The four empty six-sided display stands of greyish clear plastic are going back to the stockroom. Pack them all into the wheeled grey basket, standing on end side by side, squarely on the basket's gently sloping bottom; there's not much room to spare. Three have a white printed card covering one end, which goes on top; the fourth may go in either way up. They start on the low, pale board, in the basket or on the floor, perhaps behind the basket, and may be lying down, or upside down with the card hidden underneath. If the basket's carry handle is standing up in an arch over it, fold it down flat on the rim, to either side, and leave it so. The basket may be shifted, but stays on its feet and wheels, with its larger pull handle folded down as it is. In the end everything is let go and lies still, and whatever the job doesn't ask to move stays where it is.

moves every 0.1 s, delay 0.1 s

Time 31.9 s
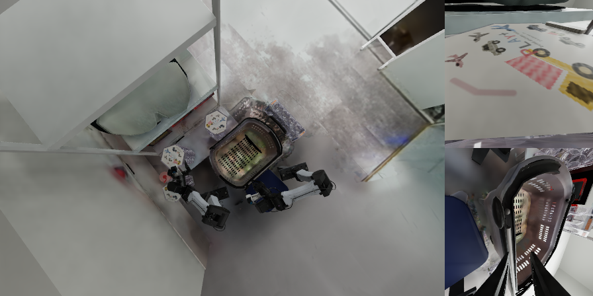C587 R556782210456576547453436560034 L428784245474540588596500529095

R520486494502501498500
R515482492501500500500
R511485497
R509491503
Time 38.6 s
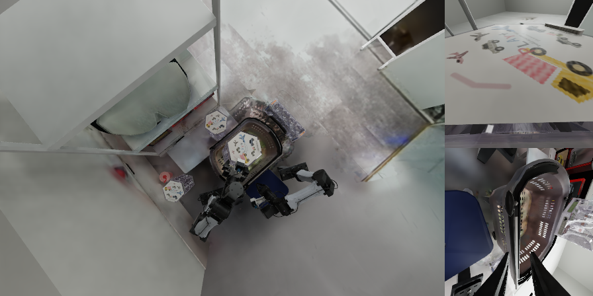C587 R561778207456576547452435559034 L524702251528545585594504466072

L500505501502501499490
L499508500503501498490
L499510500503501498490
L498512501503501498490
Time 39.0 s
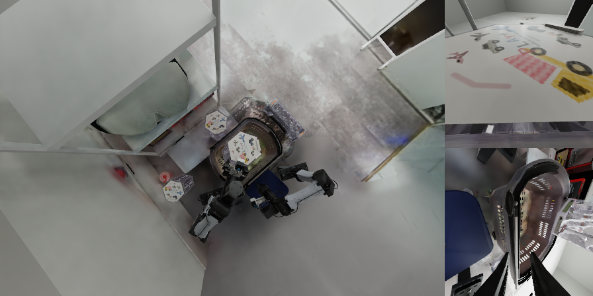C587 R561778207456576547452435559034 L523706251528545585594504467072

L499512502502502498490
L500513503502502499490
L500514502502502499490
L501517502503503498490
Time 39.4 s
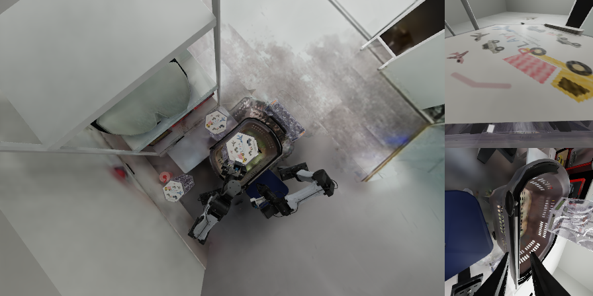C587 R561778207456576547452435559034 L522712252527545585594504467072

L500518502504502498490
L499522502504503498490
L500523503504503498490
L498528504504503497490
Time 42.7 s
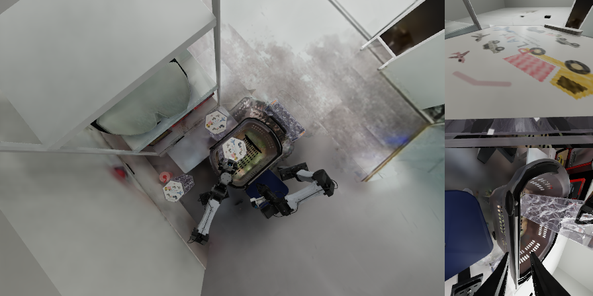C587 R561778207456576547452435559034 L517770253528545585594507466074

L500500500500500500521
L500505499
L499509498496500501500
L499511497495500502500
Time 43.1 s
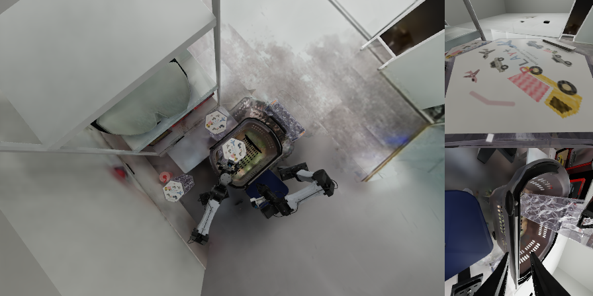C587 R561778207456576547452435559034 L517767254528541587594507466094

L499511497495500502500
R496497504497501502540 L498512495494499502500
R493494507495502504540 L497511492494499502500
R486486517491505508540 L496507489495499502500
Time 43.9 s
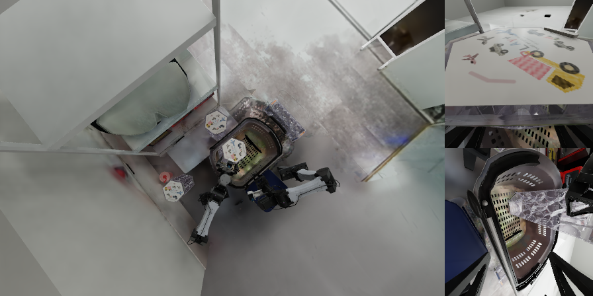C587 R555772222453575546472438573094 L515769249528546584594507466094

R469470560485515532500 L493495482497499501500
R474472564485511533500 L492493481497498501500
R476471565485507535500 L491491480497497501500
R478472565485501534500 L492483480500498499500
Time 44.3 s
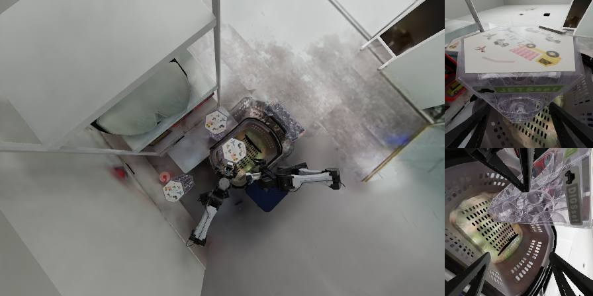C587 R552769247446569548505445583094 L514767244528546584593507465094

R478473565486496533500 L493479480502499498500
R476475561487491530500 L494484486
R475477558488488529500 L496490492
R470481553487483527500 L497497497
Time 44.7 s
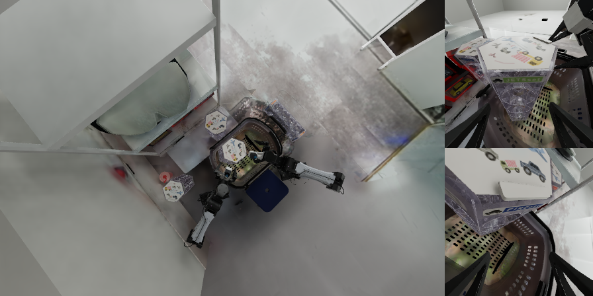C587 R552768273435562545524461589094 L513762239530543585593507464094

R467486551486480527500 L497498498
R457484550485478528500 L497496499
R447479550485477531500 L498495499
R438480542488479529500 L498495499
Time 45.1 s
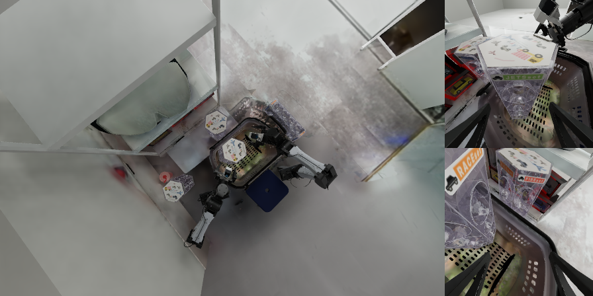C587 R547775295422557527523485596094 L512763239529545585593507465094

R435486532490482525500 L499496500
R441490517494486519500 L499498500
R448490511497491514500
R460488502500493511500
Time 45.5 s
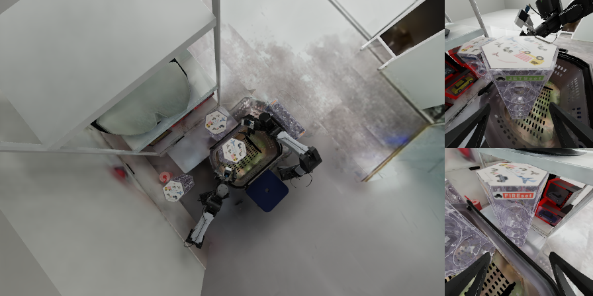C587 R531780306413548513514499599094 L512762239528544585594506466094

R467487498501494509500
R478485497502495507500
R484484499502496507500
R488483499502496506500
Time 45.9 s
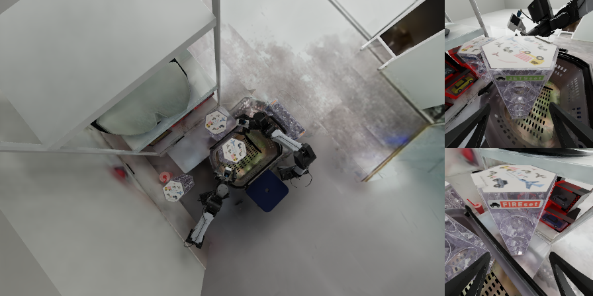C587 R525781306412546511512500599094 L512762239528544585594506466094

R489484499502497506500
R490485498502497506500
R490486498502497506500
R491487498501497505500
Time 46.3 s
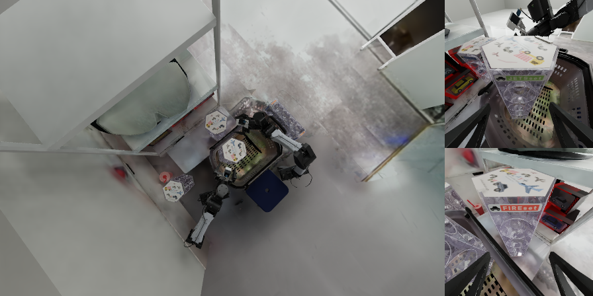C587 R524780306411544511512499599094 L512762239528544585594506466094

R493490499501497504500
R497495499
hold
R501503499
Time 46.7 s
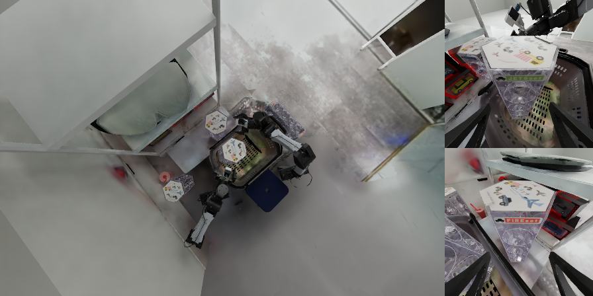C587 R522776306409540509509498600094 L512762239528544585594506466094

R501503500
R501504500
R501504500
R501503500
R501502500
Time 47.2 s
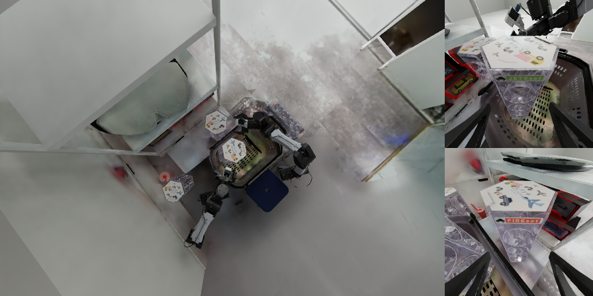C587 R522777306409540508509499600094 L512762239528544585594506466094

R501502500
R501502500
R501502500
R501502500
R501502500
R501502500
R501502500
R501502500
R501502500
R497504501
R493506501499501499500
R486510502
R480510502499501499500
R476506503
R475501505501502501500
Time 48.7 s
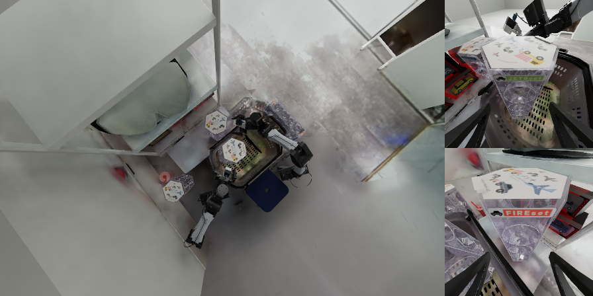C587 R518784305410544506508502600094 L512762239528544585594506466094

R475497506502502502500
R474495508502502502500
R474494508502502503500
R475493507502502502500
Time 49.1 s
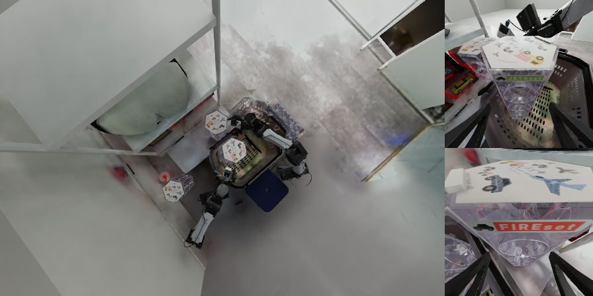C587 R511786305410544506508503600094 L512762239528544585594506466094

R479493505502501502500
R482492505503501502500
R489492504502501502500
R493493505
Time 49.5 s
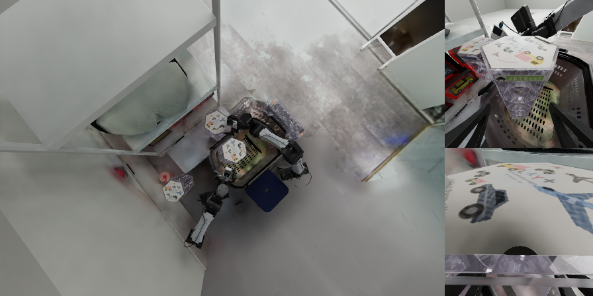C587 R506787305410543506508502600094 L512762239528544585594506466094

R496493504
R496493504
R496493504
R496493504
R496493504
R497495503
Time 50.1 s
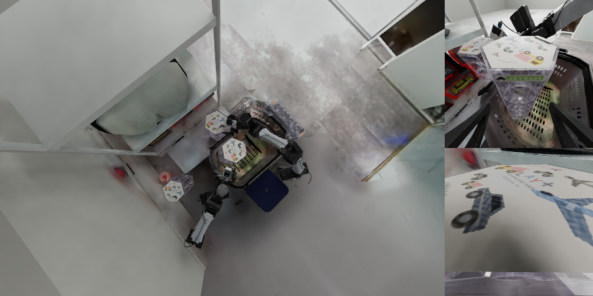C587 R505786306410542507509501600094 L512762239528544585594506466094

R498497501
hold
hold
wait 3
R500499500500500500460
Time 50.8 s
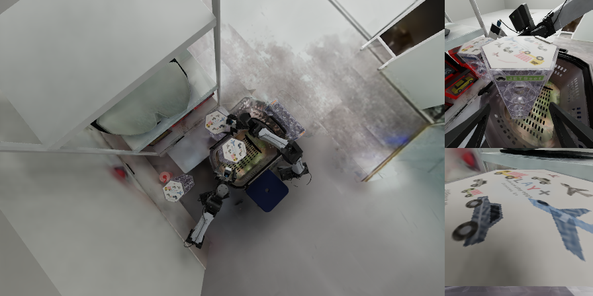C587 R505785306410542508509501600094 L512762239528544585594506466094

R500500500500500500460
R500500500500500500460
R500500500500500500460
R500500500500500500460
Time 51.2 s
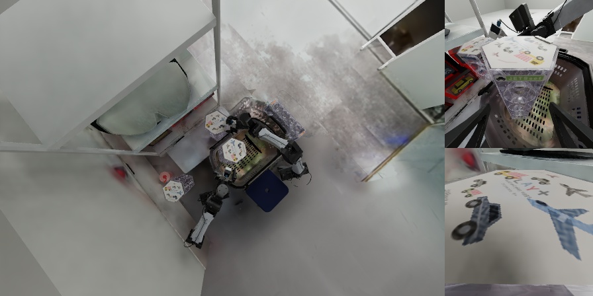C587 R505785307410542508509501600072 L512762239528544585594506466094

R500500500500500500460
R499501503499500499490 L495503498498496499500
R497503505498500497490 L489507497496492498500
R494497510497500496490 L479511496494486496500
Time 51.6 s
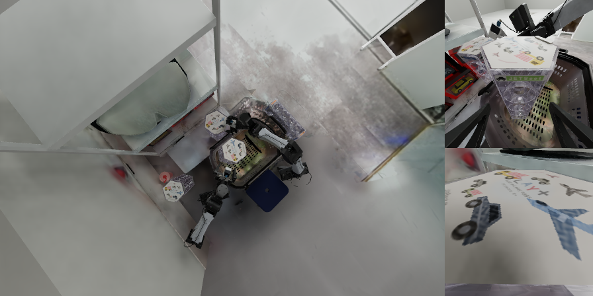C587 R504785307410542508509501600072 L511761239527544586594505467094

R493492514497501496490 L472516495492482495500
R496476517498504496490 L463520496490476494500
R499459518500507497490 L457524497488471494500
R504440518502513498490 L452527497487467493500
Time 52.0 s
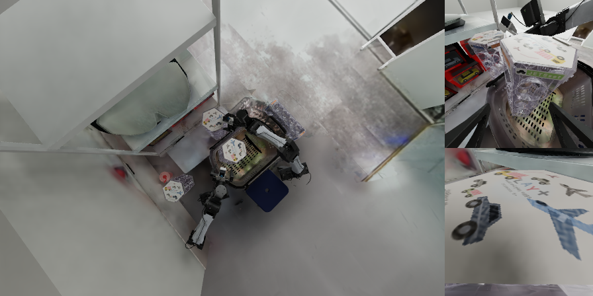C587 R501782311412547509512504599072 L503763239514546588599497486094

R508426519503519500490 L450528497487464492500
R514420515503524500490 L449529497488462492500
R518410508503526501490 L450529497488461493500
R520394502506528504490 L451529496489461493500
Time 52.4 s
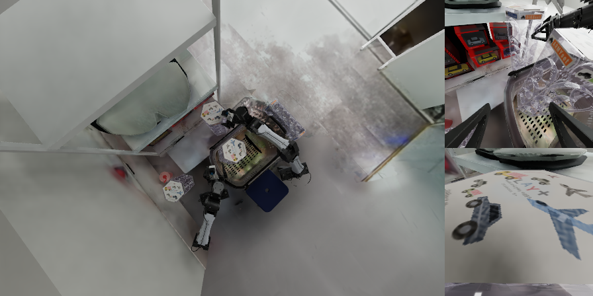C587 R502770317419553525531502595072 L489768240488554584597488521094

R522383499508529507490 L450529494490461493500
R527380496511530510490 L450528489492460494500
R532385494512531511490 L450528485494460494500
R539392490512531510490 L452531478494460495500
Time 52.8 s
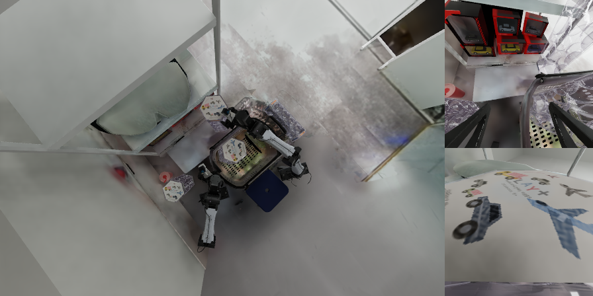C587 R504744315426548548553497585072 L475774240463561570581484557094

R543396487513531511490 L453534471493459495500
R550400482514531511490 L457537463492459496500
R557402478515530510490 L459539457491459497500
R565405473515529509490 L462538449490459498500
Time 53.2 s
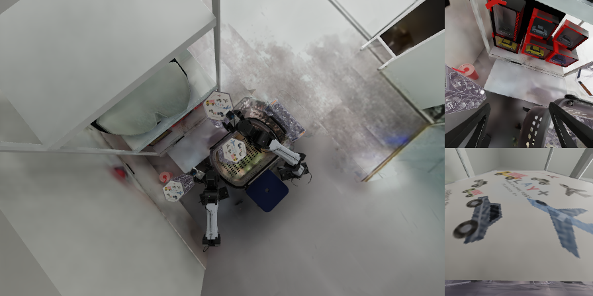C587 R510724308440540569572491569072 L462781235444566551552480583094

R572406469514528508490 L465536445489458499500
R580416464512524504490 L471533441488459500500
R586425460510520501490 L474532439487459501500
R589440459506511498490 L479530438487461502500
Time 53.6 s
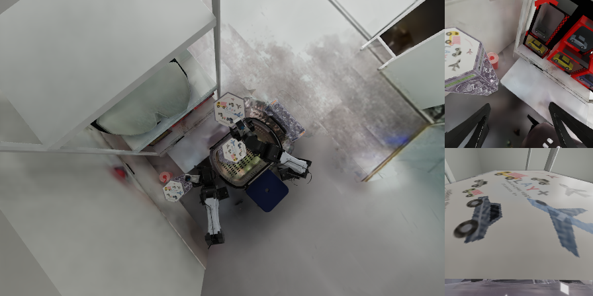C587 R524704296453531583583485553072 L452789224432570522515483597094

R590450459503504496490 L482528439487463502500
R590462464499495498490 L485528444488470503500
R587475468496489499490 L486529448488476503500
R573492476493486503490 L487526459488486502500
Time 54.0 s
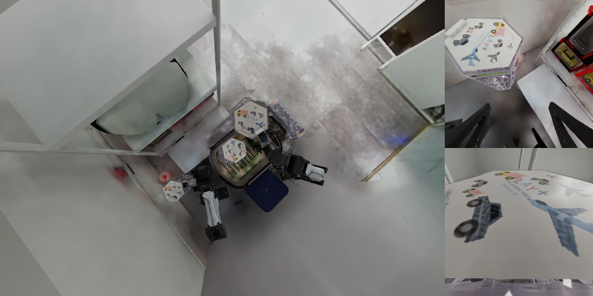C587 R548693283452534581581482556072 L446797211430571495483490598094

R559501484492486508490 L486521471490494502500
R538513491491489511490 L490516477490497501500
R520518495491491515490 L495514477489498500500
R506515497492494517490 L500511480489499500500
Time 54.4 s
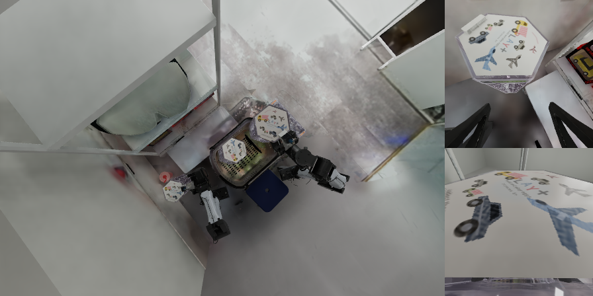C587 R567701281446543572577491563072 L442801206430570488475491596094

R501510499494497518490 L503510481489500499500
R501500499497499516490 L504509481489500499500
R504495500500501514490 L504509481489500499500
R506485499502501512490 L504509481489500499500
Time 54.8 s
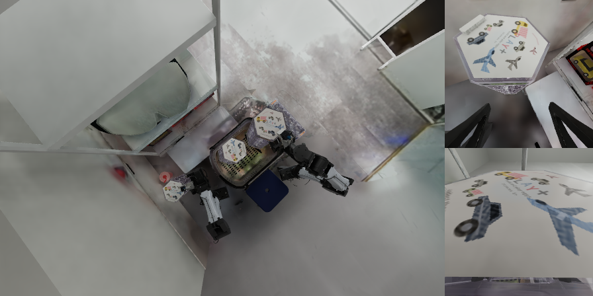C587 R567712281443548566576501565072 L441801207430570489475490596094

R506480499504501511490 L505509481489500499500
R506477500505501511490 L504507483490500499500
R506477499505500510490 L502503488493499499500
R506478499505500510490 L501501492496500500500
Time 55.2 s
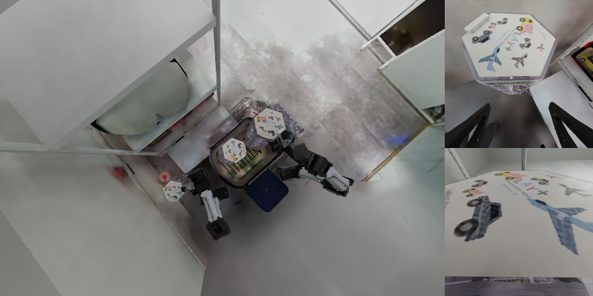C587 R567712281442548566576503564072 L442803203430570484475497597094

R506479499505500509490 L501500495
R505481499504501508490 L501500498
R502486500503501506490
R499493501502500503490
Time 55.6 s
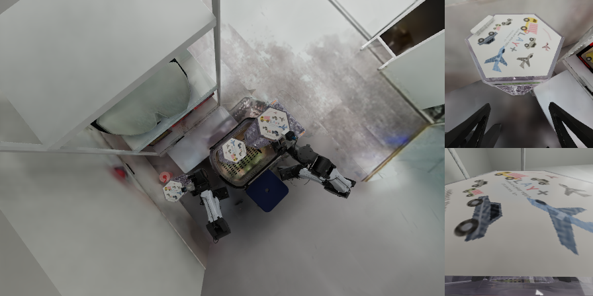C587 R569707280439540568576507564072 L442804202430569482475500597094

R498500502
R499503501
R500503501
hold
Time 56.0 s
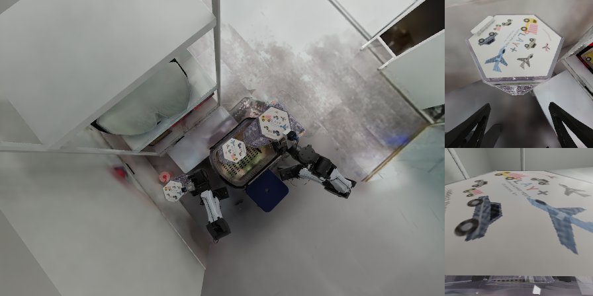C587 R568706281438539568576507564072 L442803202430569482475500597094

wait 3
R499504501499499499490 L497502502
R497507503498498499490 L495504504502500500500
R497511504499499500490 L494508505
R495515504 L493512504
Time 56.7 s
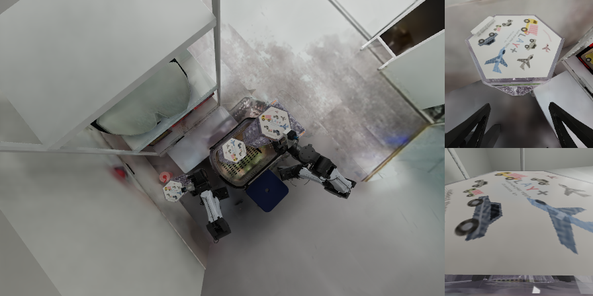C587 R568708282438540568576508564072 L441804202430569482474499597094

R495518502 L493515503
R496514501502500503490 L492516503501501500500
R497512500503500504490 L493516504
R497511500504500505490 L493515505502501499500
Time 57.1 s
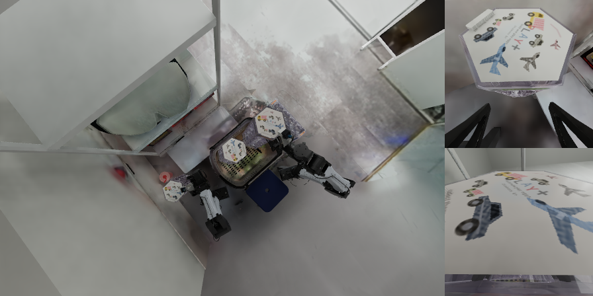C587 R567717283439543567576507565072 L440808200430568480473501596094

R496512502504500506490 L493513505
R494515503504501506490 L493511505502502499500
R493521503504501506490 L492510505502503499500
R491524504504501506490 L491508505502503499500
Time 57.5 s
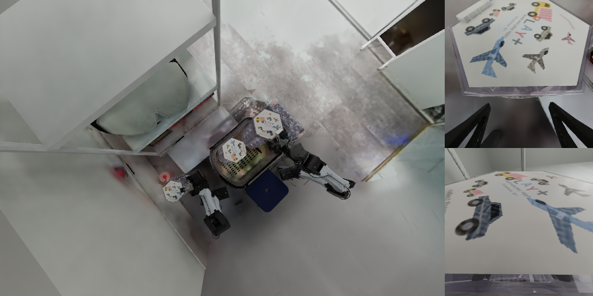C587 R566725283439542567576508565072 L438811199430568479472502596094

R491530503504501506490 L489507505502503499500
R490532503505501507490 L489507506502503499500
R490533503505501507490 L488507506503503499500
R490532504505501507490 L488507506503504499500
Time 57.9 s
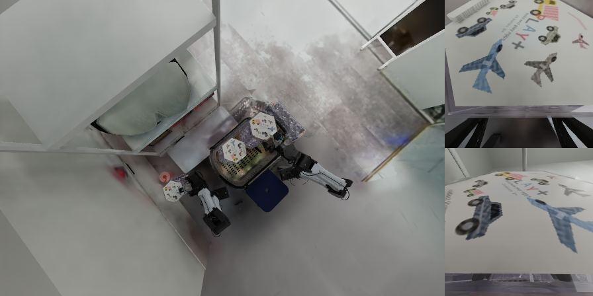C587 R564744283438542566575508565072 L435813198430568478472502596094

R490529504505502507490 L487507505503504500500
R490529504505502507490 L487508505503504500500
R491528504504502506490 L488508505503503499500
R491529505503502505490 L489506505503503499500
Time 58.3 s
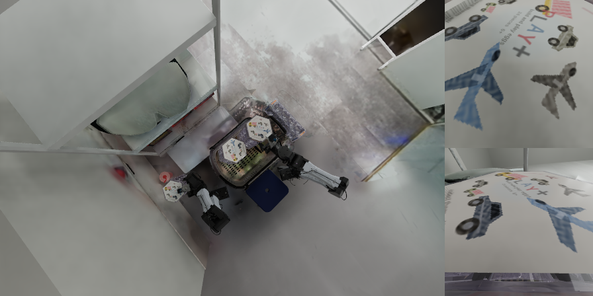C587 R562759283437541567575508566072 L432815196431568477471503596094

R492526504502502504490 L492505505503502499500
R493523503502502503490 L494506504
R494517503501502503490 L496505505502502499500
R494514503501502503490 L498504505502502499500
